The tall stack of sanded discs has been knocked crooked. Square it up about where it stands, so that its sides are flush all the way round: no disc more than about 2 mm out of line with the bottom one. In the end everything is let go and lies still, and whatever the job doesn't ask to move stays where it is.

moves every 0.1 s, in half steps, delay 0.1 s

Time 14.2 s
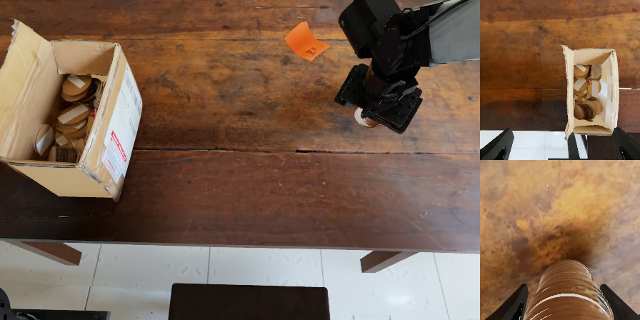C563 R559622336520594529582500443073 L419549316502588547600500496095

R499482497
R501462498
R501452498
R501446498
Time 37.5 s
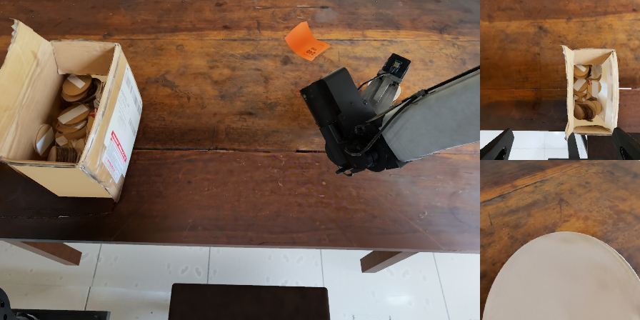C563 R560623338547555570582502443057 L419549316502588547600500496094

R504504497496500498492
R504504497496500498493
R502504496
hold
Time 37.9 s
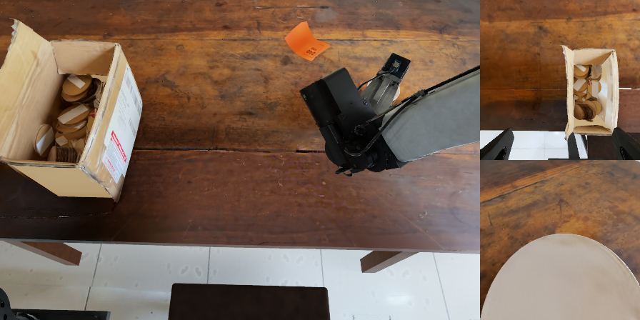C563 R560623338547554570582501443049 L419549316502588547600500496094

hold
hold
R501502498498500499540
R501502498498500499540
R498502499497498501528
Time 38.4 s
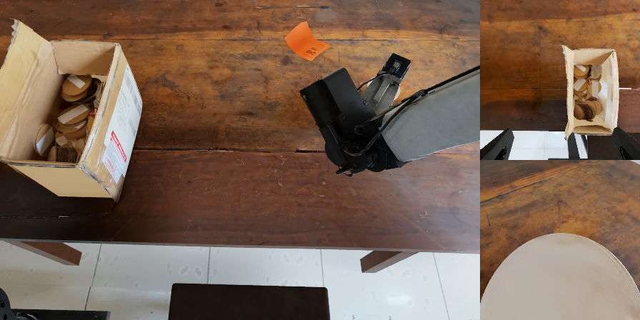C563 R560623338548554569582501443066 L419549316502588547600500496094

R495502502498498504506
R495504502
R493504501
R493504501
